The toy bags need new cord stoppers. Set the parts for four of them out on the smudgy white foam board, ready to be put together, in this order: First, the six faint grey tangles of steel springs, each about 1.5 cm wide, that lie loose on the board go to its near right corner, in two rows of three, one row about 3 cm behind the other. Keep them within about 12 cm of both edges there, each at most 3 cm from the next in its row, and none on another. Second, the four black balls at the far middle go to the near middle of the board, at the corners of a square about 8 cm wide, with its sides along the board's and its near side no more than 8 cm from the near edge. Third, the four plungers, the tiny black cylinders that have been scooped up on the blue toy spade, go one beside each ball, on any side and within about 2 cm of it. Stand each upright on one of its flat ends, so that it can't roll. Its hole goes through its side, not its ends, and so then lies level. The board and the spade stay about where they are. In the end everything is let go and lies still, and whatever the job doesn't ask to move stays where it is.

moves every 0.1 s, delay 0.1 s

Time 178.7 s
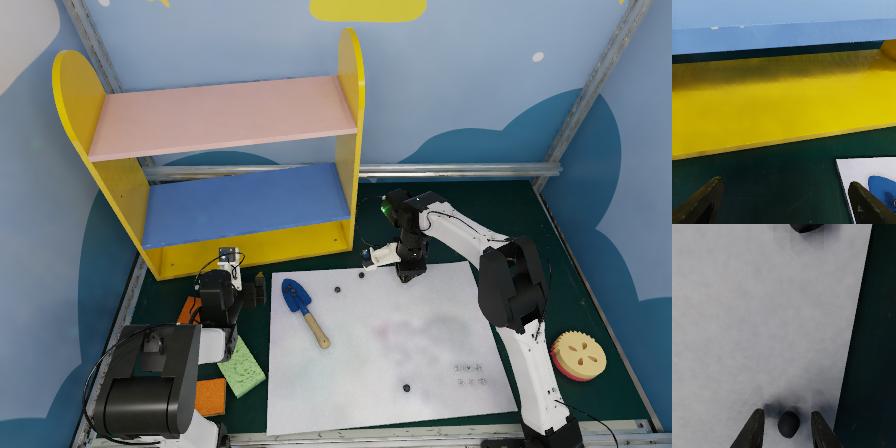C550 R548716387499600499492500600030 L448702380501545589600498500093

R504503500
R504502500
R504502501
R504502500
R504502501
R503502501
R503502501
R503501501
R503501501
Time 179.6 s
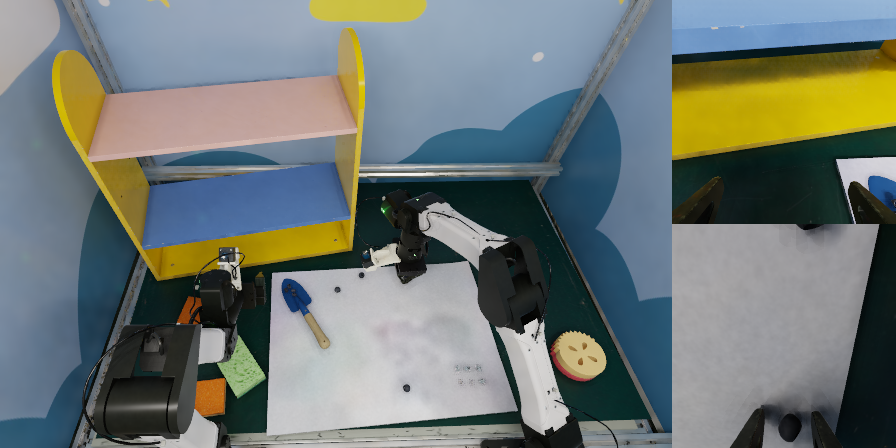C550 R548716387500600499492501600030 L448702380501545589600498500093

R503500501
R503500501
R504500501
R504500502
R505500502
R505500502
R504500502
R504500501
R503500501
R503500501
R503500501
R503500501
R503500501
R503500501
R502500501
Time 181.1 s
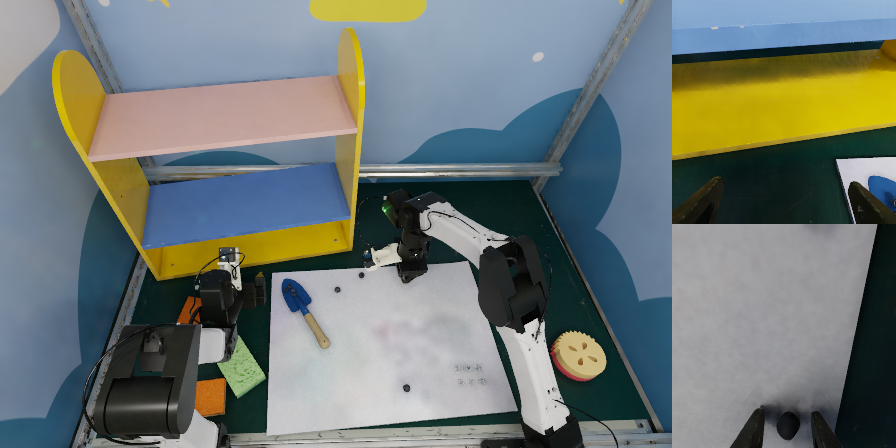C550 R549716387500600499492501600030 L448702380501545589600498500093

hold
hold
hold
hold
hold
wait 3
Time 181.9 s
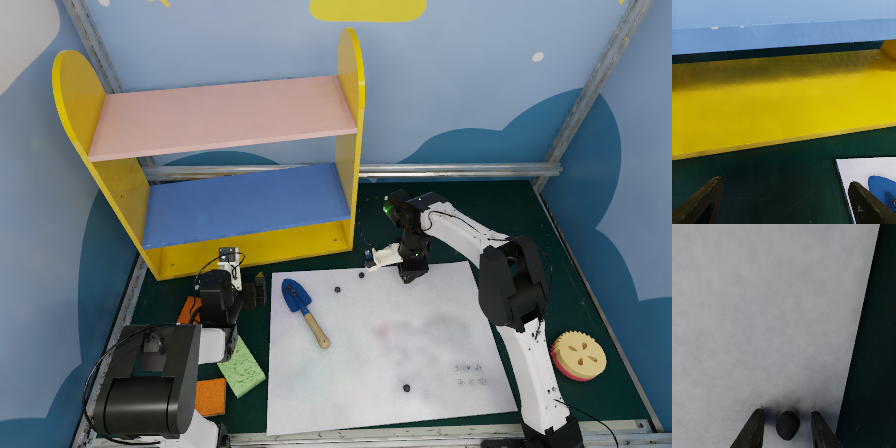C550 R550717387500600498492502600030 L448702380501545589600498500093

hold
hold
hold
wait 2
R500500500500500500495
R500500500500500500495
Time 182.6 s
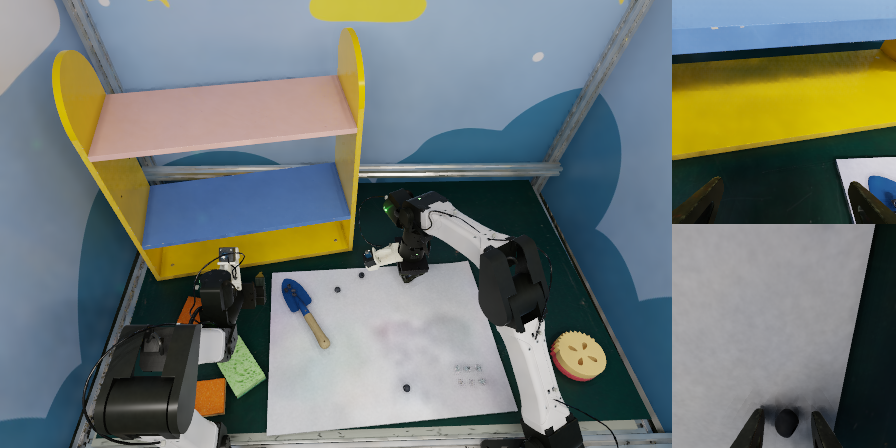C550 R549716387500600499492501600030 L448702380501545589600498500093

R500500500500500500492
R500500500500500500492
R500500500500500500492
R500500500500500500492
R500500500500500500492
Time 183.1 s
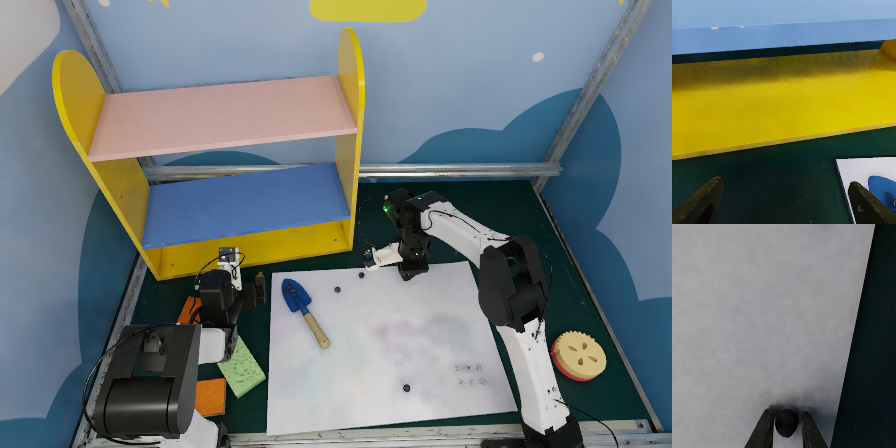C550 R549716387500600499492501600016 L448702380501545589600498500093

R500500500500500500494
R500500500500500500494
R500500500500500500495
R500500500500500500495
R500489499500500500506
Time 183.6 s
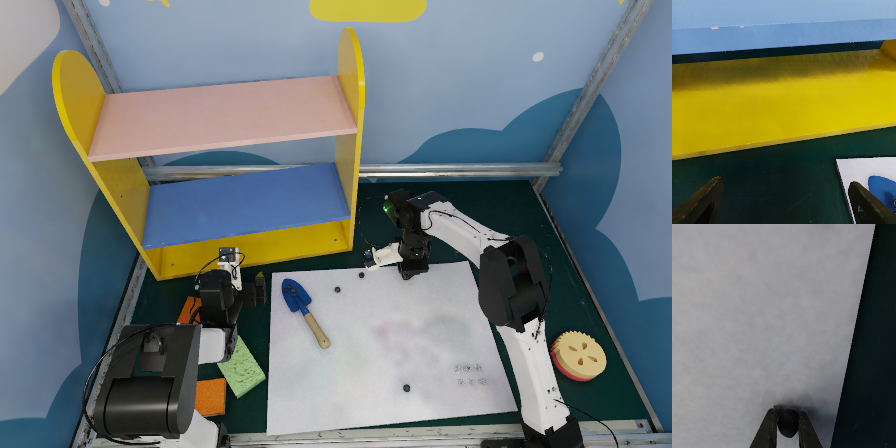C550 R550716387500600499492501600013 L448702380501545589600498500093

R500478498
R497469481
R496464464
R494467443
R488467432
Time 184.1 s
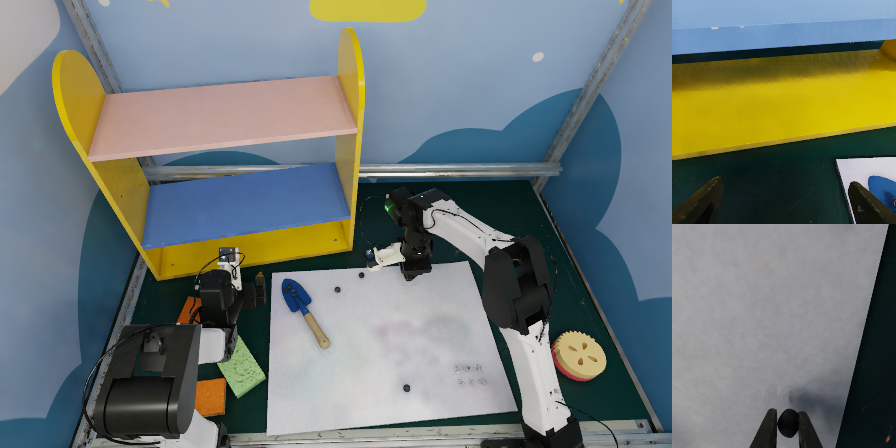C550 R550712382501600496492504600013 L448702380501545589600498500093

R484474430503501502500
R484482433504502503500
R485489436504504503500
R486492436504504503500
R485497444504505503500
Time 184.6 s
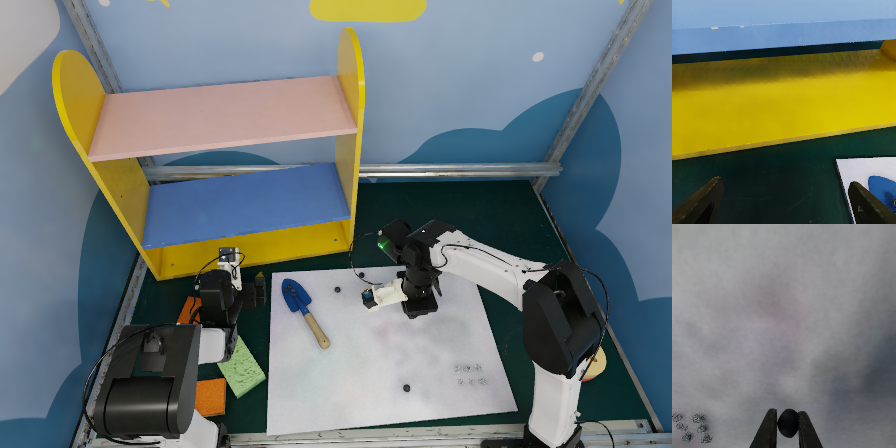C550 R547705352503600495488506599013 L448702380501545589600498500093

R485503451504505504500
R487512472504506504500
R489519487503506503500
R490518499504505504500
R491517502503504504500
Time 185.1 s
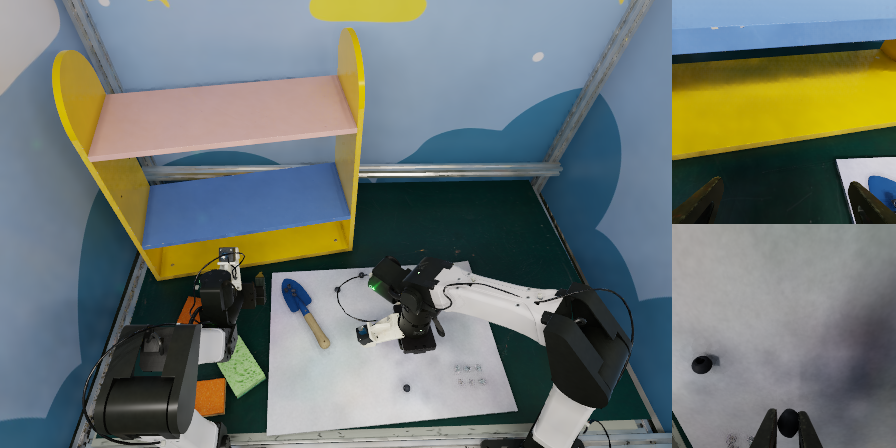C550 R544708337503600497489504599013 L448702380501545589600498500093

R493516500502502502500
R495514499
R496512497
R497510497
R497510496
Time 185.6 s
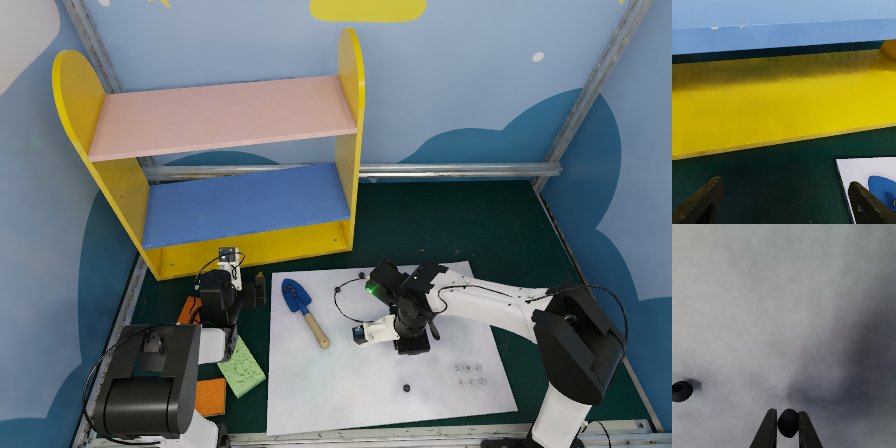C550 R542712338501600498491502600013 L448702380501545589600498500093

R498511496
R498511496
R498511496
R498508496
R499507496
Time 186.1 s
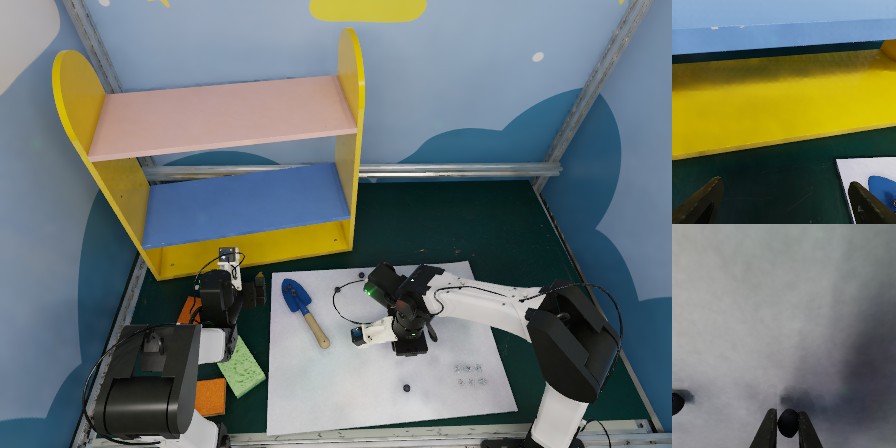C550 R541714338501600498491502600013 L448702380501545589600498500093

R500505495
R500505495
R501505495
R501505494
R501505494
R501505495
R500505495
R500504495
R500504495
R500504495
R500504495
R500505495
R500504496
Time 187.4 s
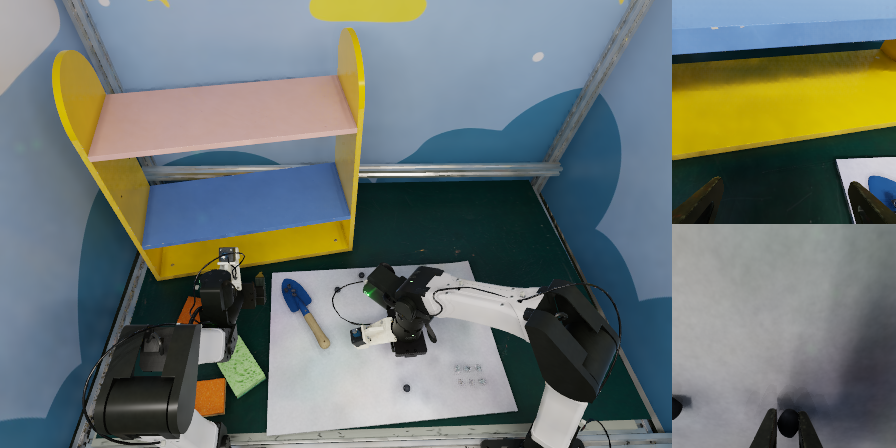C550 R541715338500600499491502600013 L448702380501545589600498500093

R500503498
R499502499
R500502499
R500502499
R500502499
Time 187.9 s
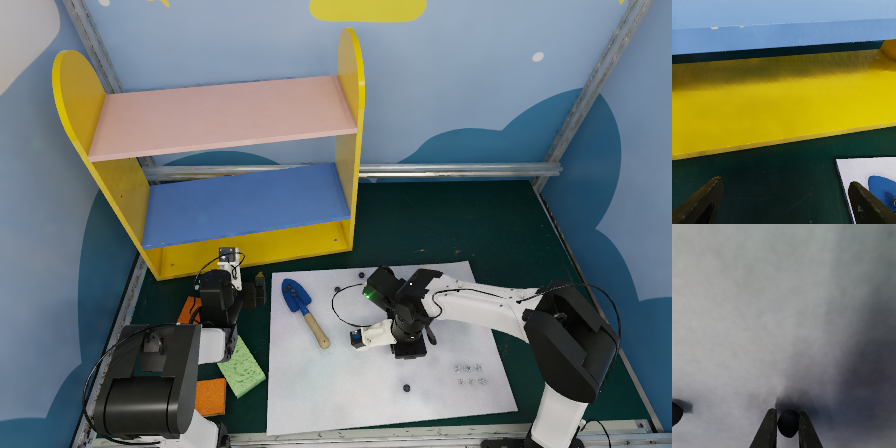C550 R541716337500600499491501600013 L448702380501545589600498500093

R501502499
R501502498
R501502498
R501501498
R500501499
hold
R500501499500501500514
R500501499500501500507
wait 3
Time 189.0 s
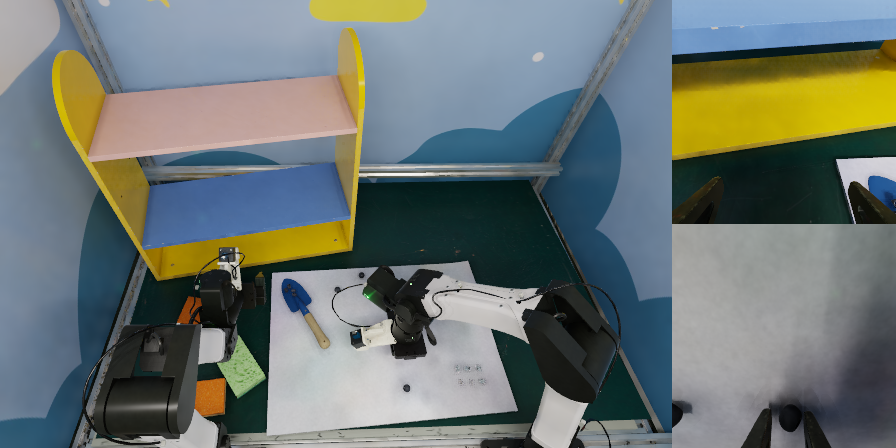C550 R541716337500600499492501600020 L448702380501545589600498500093

hold
hold
R500491500500500501500
R500480501500501502500
R494469514501504507500
R488458528502507512500
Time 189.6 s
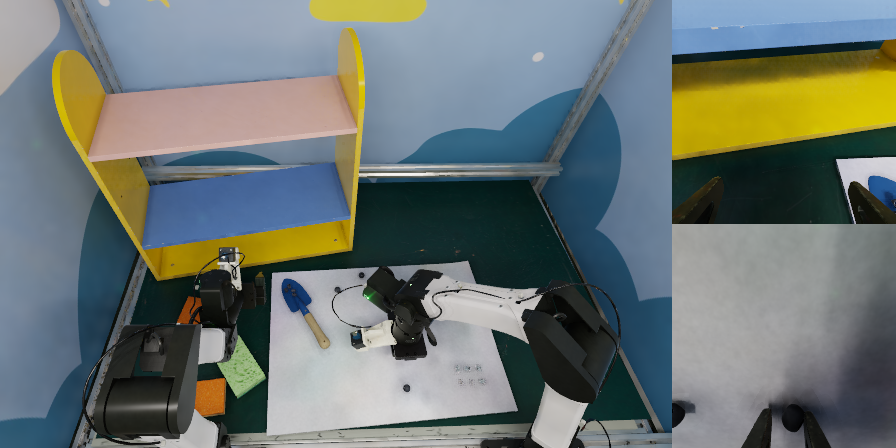C550 R541715337501600498492502600020 L448702380501545589600498500093

R479458547503509518507
R478465558502511520507
R476478561501510520507
R475489560499509519500
R473493560500508520500
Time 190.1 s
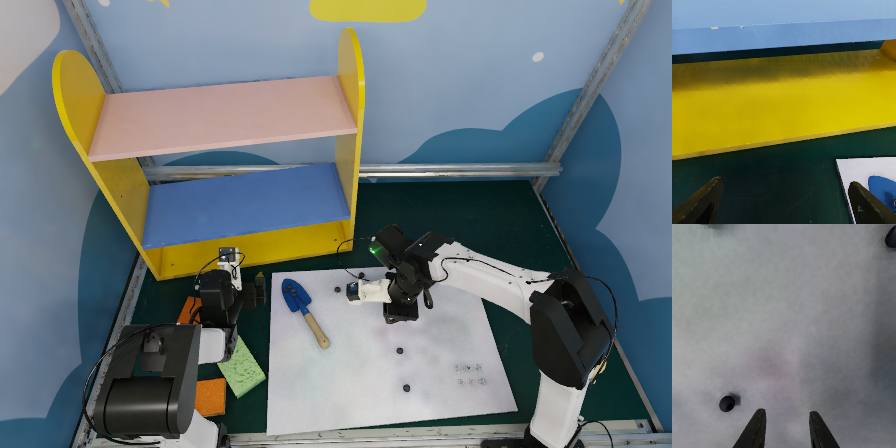C550 R534705356483598502506499600029 L448702380501545589600498500093

R470489564502509521500
R470488563503507519500
R472490561503506517500
R478498547502503512500
R485506534501502508500
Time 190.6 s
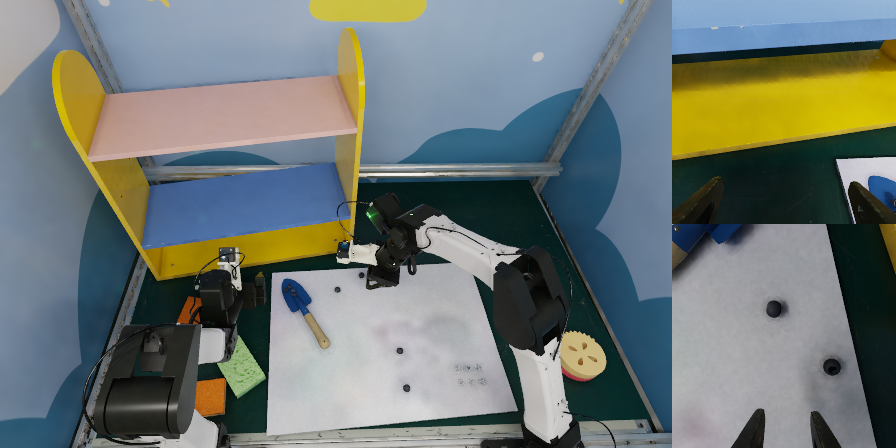C550 R524706378466594504516502599029 L448702380501545589600498500093

R491508521501501506500
R494508516502500505500
R495503515503500505500
R496502515503500505500
R497500513503500505500
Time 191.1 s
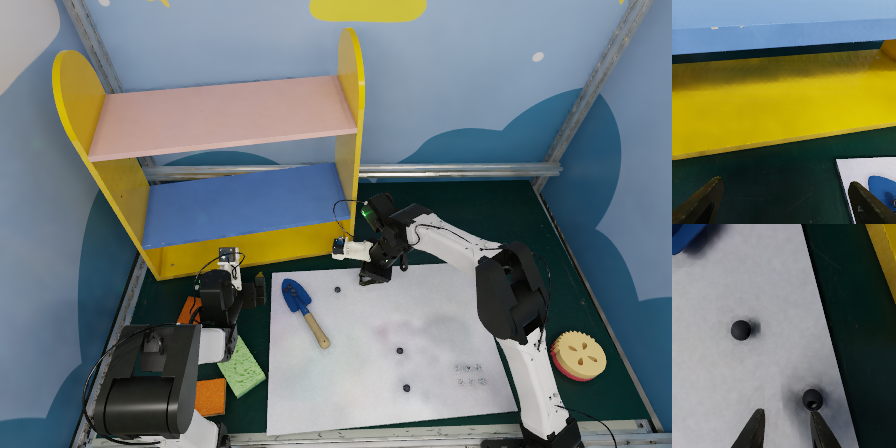C550 R521712383464593503517503599029 L448702380501545589600498500093

R498497512503500505500
R498495511503500505500
R499495509502500504500
R500495508501500504500
R500495508501500504500
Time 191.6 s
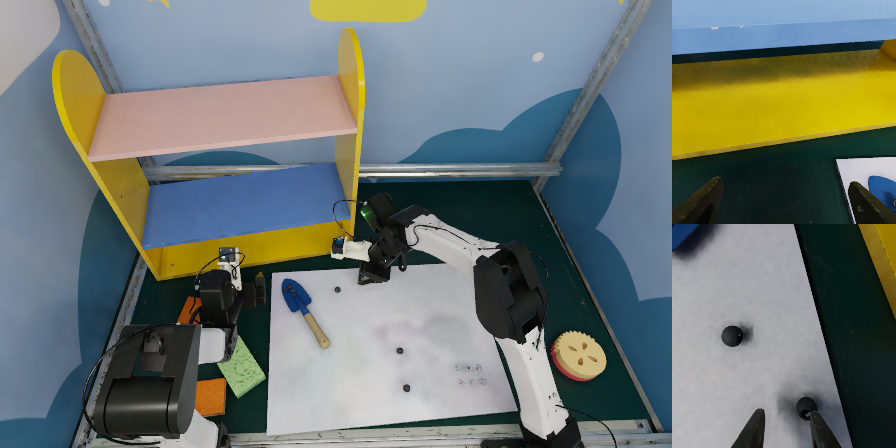C550 R521713384463593504517502599029 L448702380501545589600498500093

R500495507501500504500
R500495508501500504500
R500496507501500504500
R500496507501500503500
R500495508502500503500
R500495508502500503500
R500496507502500503500
R500496508502500503500
R500496508502500503500
R500498508501500503500
R500500509502500503500
R500502510502500503500
R500503510502500503500
R501504510501500503500
R501505510501500503500
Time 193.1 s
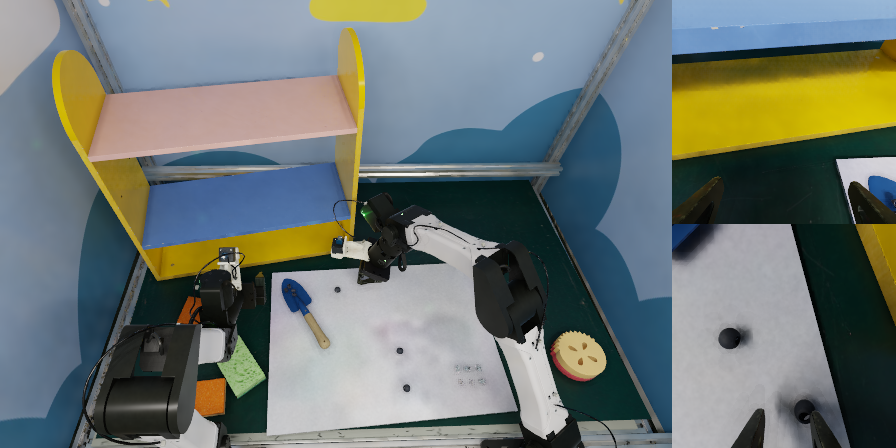C550 R520713384463593505517502599029 L448702380501545589600498500093

R501505509
R501505508
R500504508501500503500
R500501509501500503500
R500500508501500503500
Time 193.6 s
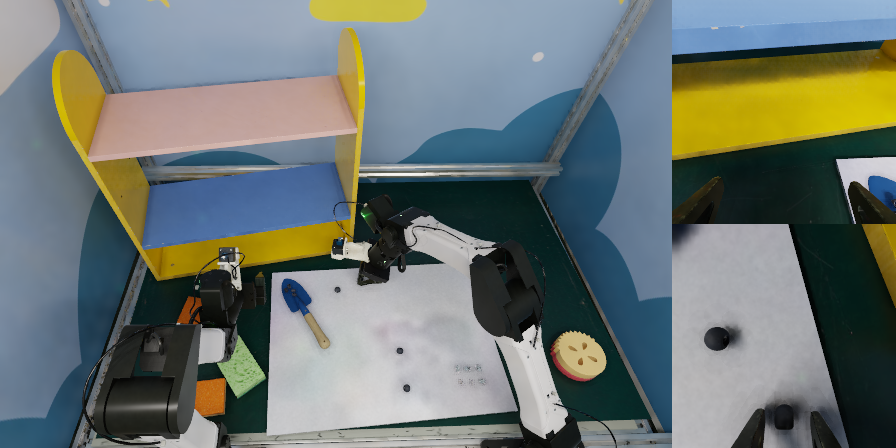C550 R521716385463593504518502598029 L448702380501545589600498500093

R500499508501500503500
R500498508502500503500
R500498508502500503500
R500498508502500503500
R501498508502500503500
R500498508502500503500
R500498507501500503500
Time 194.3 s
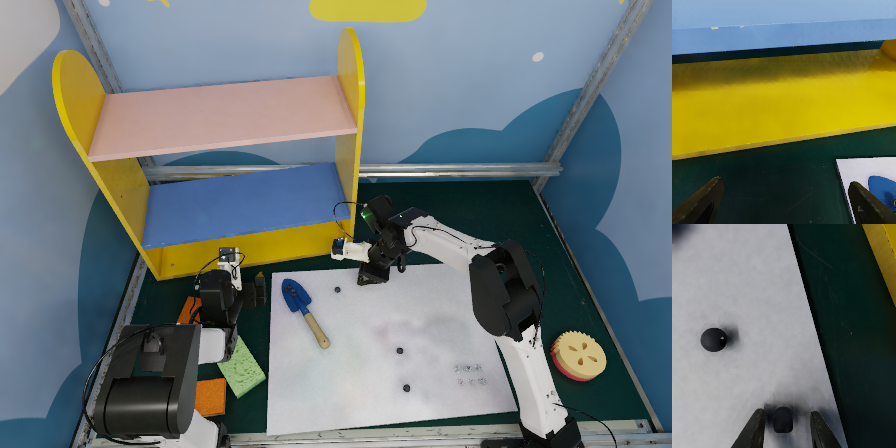C550 R520716386463593505518502598029 L448702380501545589600498500093

R500499505
R500499505
R500498505
R500498505
R500498505
R500498505
R500498505
R500498505
R500498505
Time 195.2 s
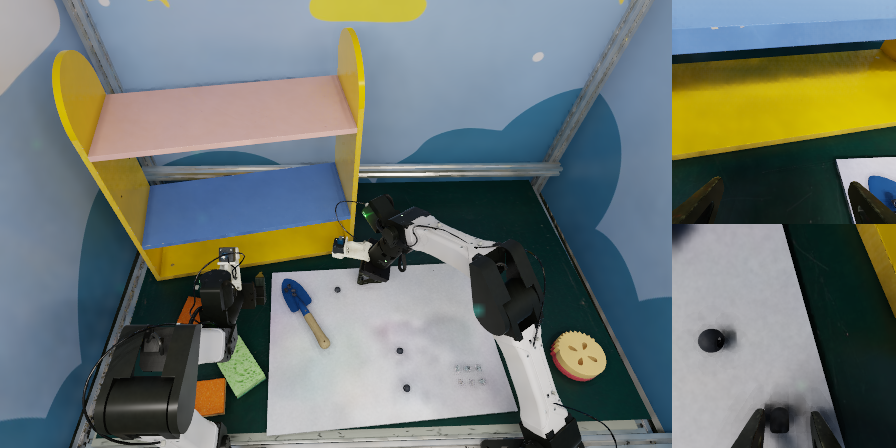C550 R520716386461592504518503598029 L448702380501545589600498500093

R500499505
R500499505
R500499505
R500499505
R500499505
R500499505
R501499505
R501499504
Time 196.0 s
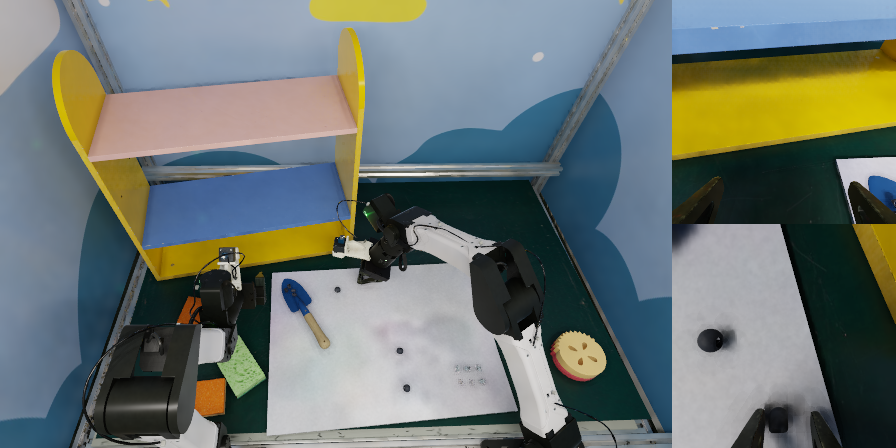C550 R520716386460592504518504598029 L448702380501545589600498500093

R500499502
R500499502
R500499502
R501499502
R500499502
R500499502
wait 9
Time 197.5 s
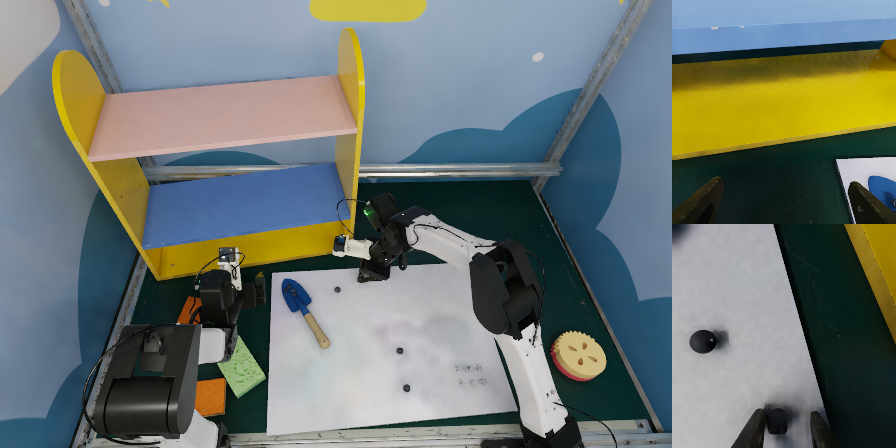C550 R521716387460592505518502598029 L448702380501545589600498500093

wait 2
R500499499500500500495
R500499499500500500495
R500499498500500500492
R500499498500500500492
R500499498500500500492
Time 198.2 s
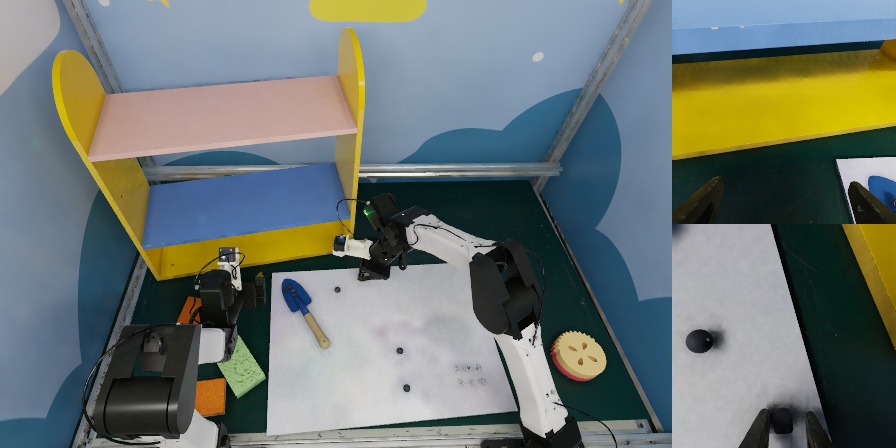C550 R521716388461592506518502598021 L448702380501545589600498500093

R499499497499500500492
R500499497499500501493
R499498497499500501494
R499499497499500501494
R499499497499500501495
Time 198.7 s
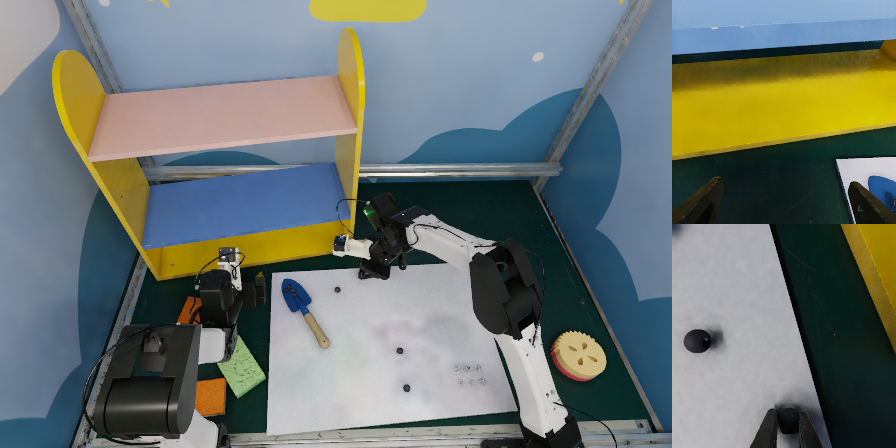C550 R521716388461592506518501598013 L448702380501545589600498500093

R499499497499500501506
R499488496
R499477495
R500468479
R500460463
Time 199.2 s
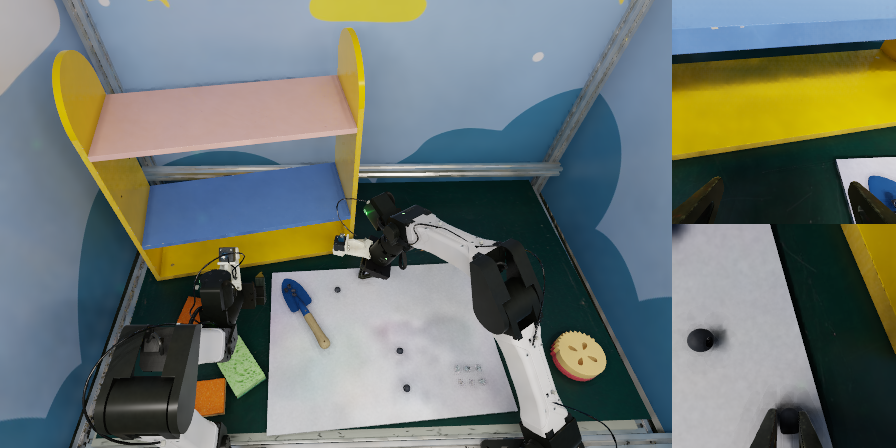C550 R521715388461592506518502598013 L448702380501545589600498500093

R503462443
R498465431
R495474427
R494482430502500502500
R496487434502502502500
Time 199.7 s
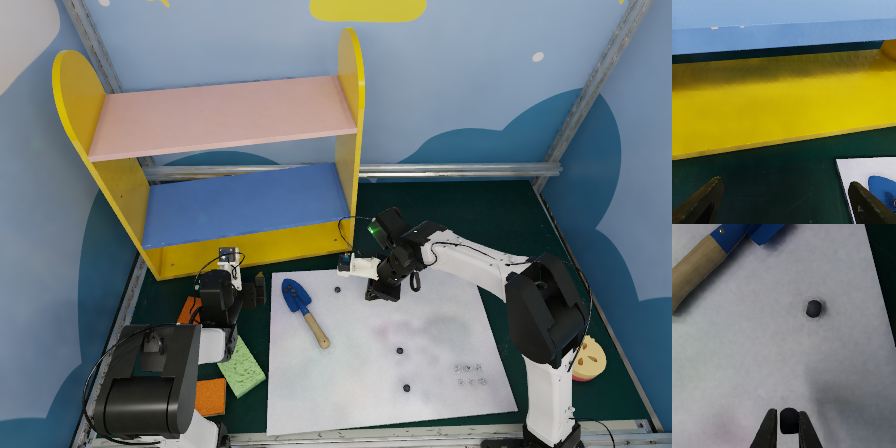C550 R523706365462593503516504599013 L448702380501545589600498500093

R498488436503503502500
R498488435503503503500
R498488435503504503500
R498490436502504503500
R498492436502504503500
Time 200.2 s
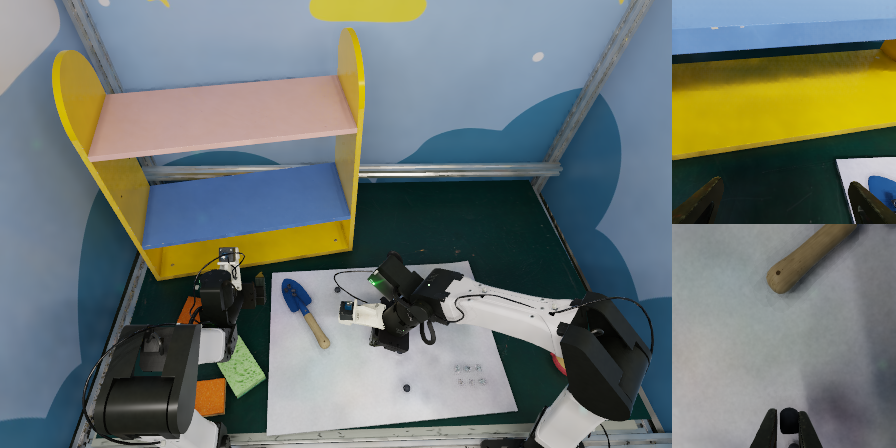C550 R524704336463593503514502599013 L448702380501545589600498500093

R499500445501505503500
R498506453501506502500
R497514474501506502500
R495519489501506502500
R495517499501505503500
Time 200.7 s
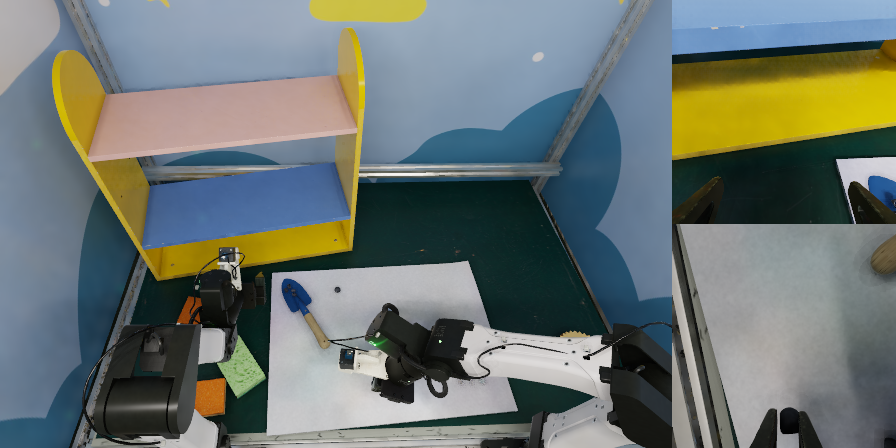C550 R524707316463593504514501599013 L448702380501545589600498500093

R494516501501504503500
R495514499501502502500
R496510497
R496508497
R497508496
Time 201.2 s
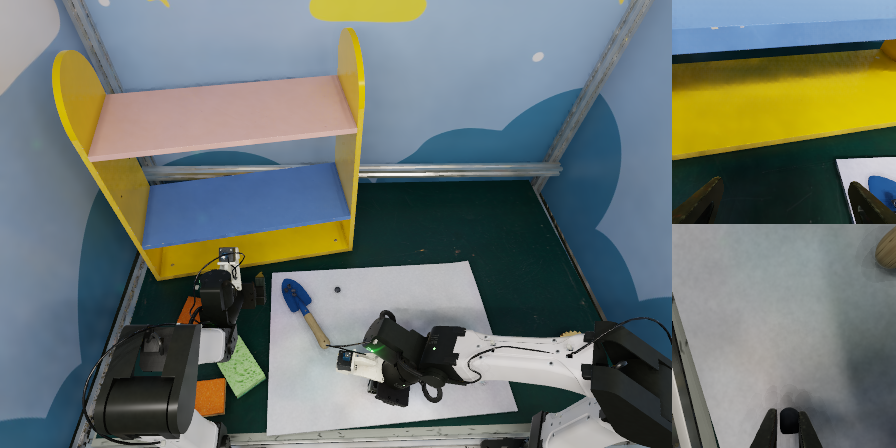C550 R522711317462592506517501598013 L448702380501545589600498500093

R499509496
R500510495
R500510495
R500510495
R500508495
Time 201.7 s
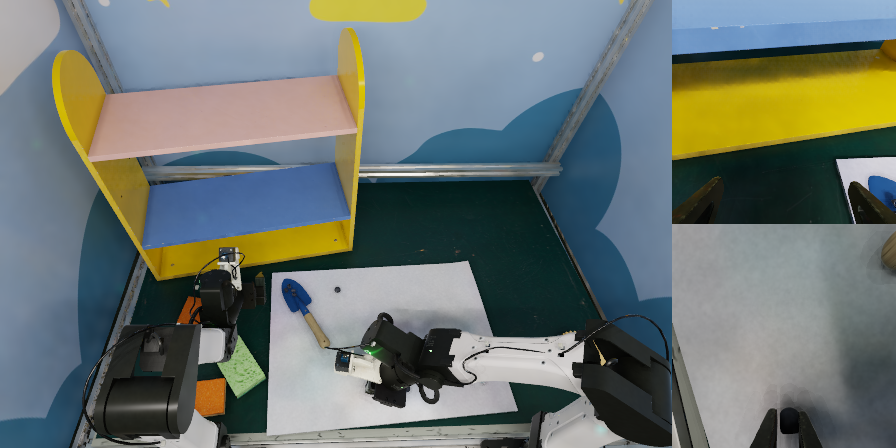C550 R522713317461592507518500598013 L448702380501545589600498500093

R501505495
R501504495
R501504495
R502504495
R502504495
R502504494
R502504494
R502504494
R502504495
R502504495
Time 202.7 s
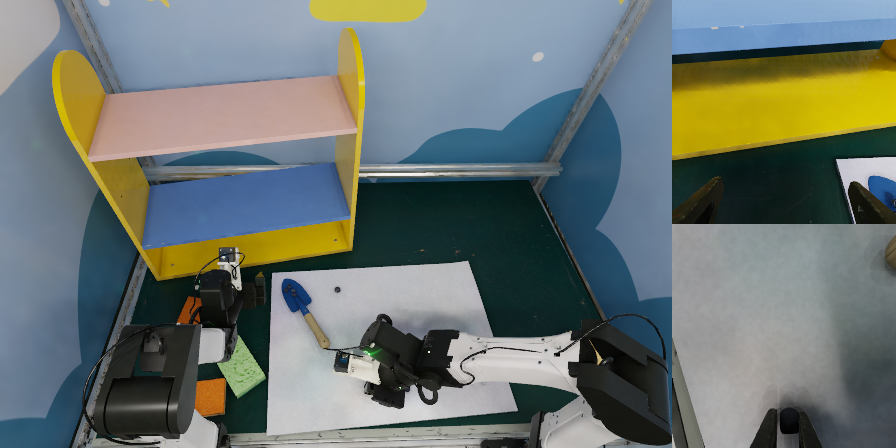C550 R521714317461592507518500598013 L448702380501545589600498500093

R502503496
R501502497
R501502497
R501501497
hold
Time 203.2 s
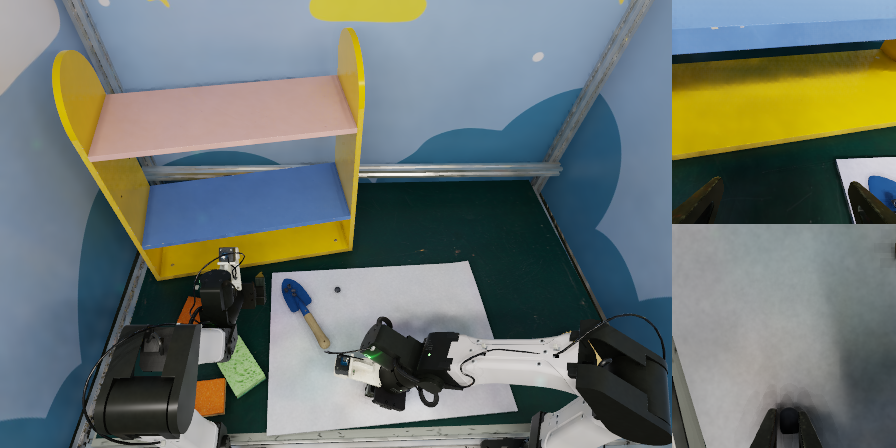C550 R522715316461592507518500598013 L448702380501545589600498500093

hold
hold
hold
R500499500500500501514
R500499500500500501507
hold
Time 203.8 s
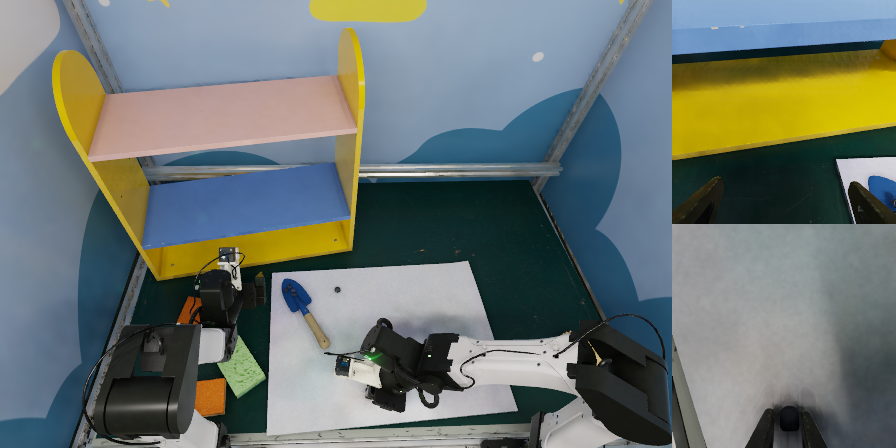C550 R522716316461592507518501598020 L448702380501545589600498500093

R499498500
R499497500
R499498500
R500498500
R497488501 L505492500497503502500
R494478501 L509484499494505504500
R490460503499505501500 L522483498487512508494
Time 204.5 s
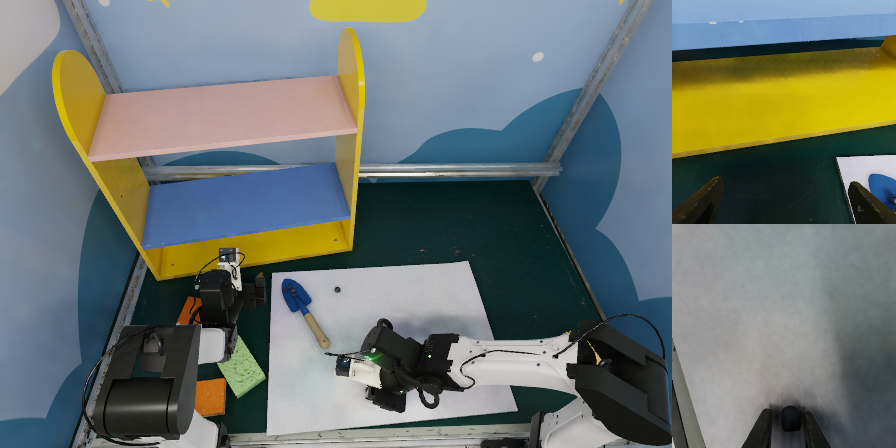C550 R522716316462592506518501598020 L448702380501547588600498499093

R485443506499510502500 L535487497481518512494
R498434512498517502500 L543502491473523515492
R515435516496522500500 L543516484467524517495
R543455521494525498508 L541522479464524518493
R561472527493528497508 L541526477463524519495
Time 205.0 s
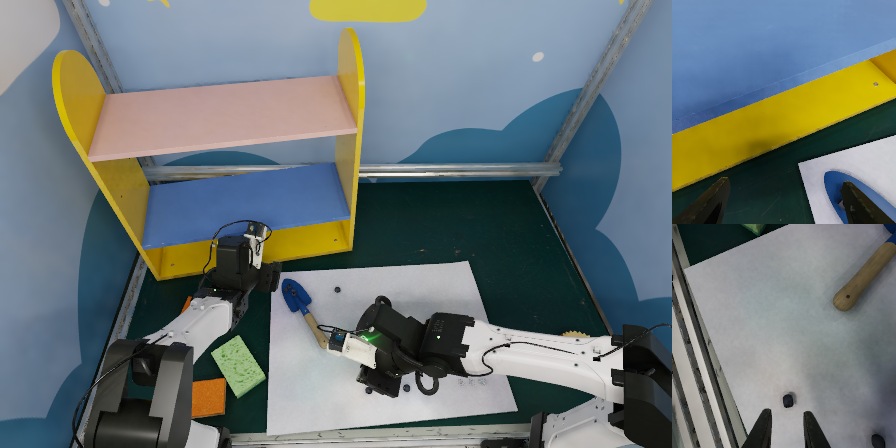C550 R518694320457590511532503595022 L462692384512562577597510477082

R573488528492528497516 L540526474463524519493
R575499525492527497512 L537523472464524520495
R573504521491525498517 L534520472464524520493
R569503520491524499511 L532518471465523521500
R567501520492523501517 L529517470465523521500
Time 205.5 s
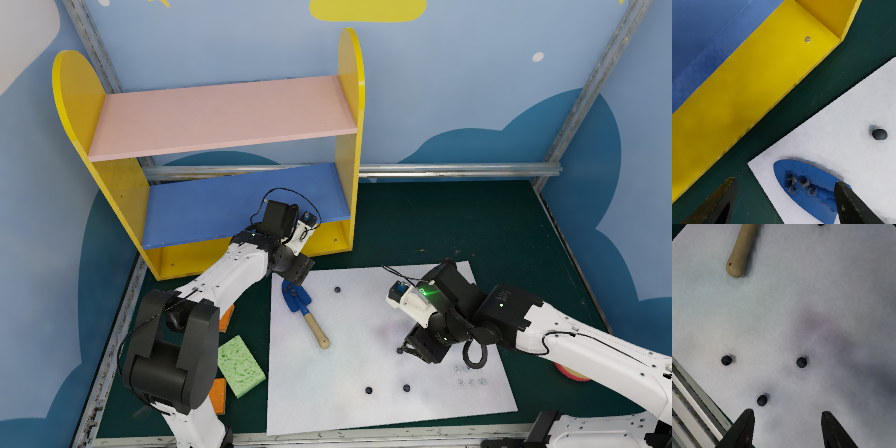C550 R544689334464591522566508575046 L482695384517588545582513444071

R565501520493521501512 L527517467464523522500
R564501519493520502518 L527517467466521521500
R562501518493518502512 L527517466469519520500
R561501518493518502517 L520521466475513516500
R560500519493518503511 L514523469482507512500
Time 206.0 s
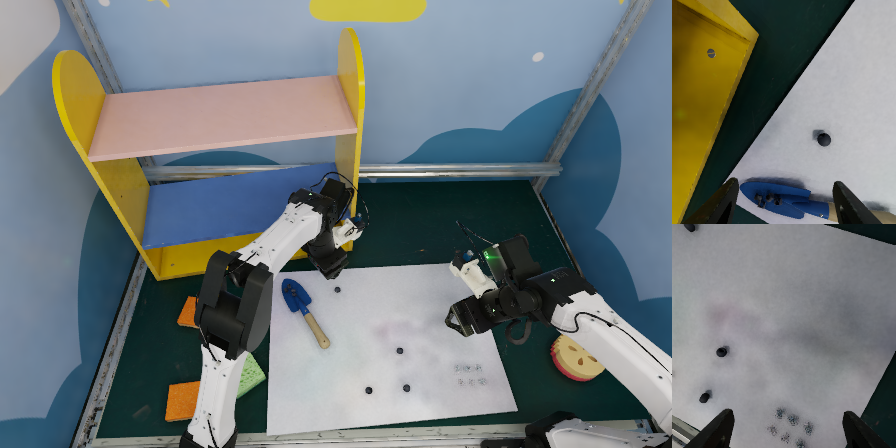C550 R573689347472592529589513544074 L501699383508599513561506421070

R556499521494512503515 L502525474487502510500
R553495523497506503509 L496524482491500508500
R543494519499500502505 L495522488493499506500
R534495515500496502500 L494521489494499505500
R523497510500493502500 L494519488493499505500
